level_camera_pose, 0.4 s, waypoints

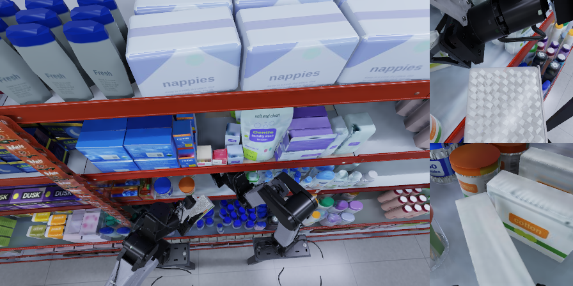R -21 916 420, -56 43 70, 78 0 62, 55. L -86 830 210, 67 53 52, 62 -1 -79, 46. Camera 980, -2 86 51, 100 2 0
R495729355444543570578500562055 L478707303567553552562499421046

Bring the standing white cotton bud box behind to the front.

R492731354441547566574500567054 L479708302568553551561498421042
